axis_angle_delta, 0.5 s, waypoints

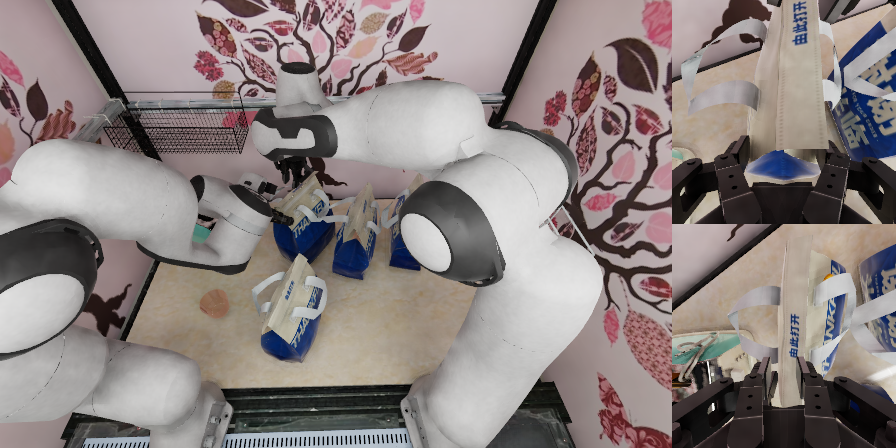R 521 67 314, 10 17 -98, -51 -84 -20, 24. L 466 105 213, 48 -37 -80, -50 -86 10, 58. Camera -133 -54 881, 65 -1 -76, -2 -100 -1

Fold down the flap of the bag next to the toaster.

right position: 1.0 0.6 -2.9; rotation: 0.35 -0.04 -0.93 1.5; gripper: 2.4
left position: -0.3 0.0 -0.2; rotation: -0.43 0.89 0.14 0.6; gripper: 1.8
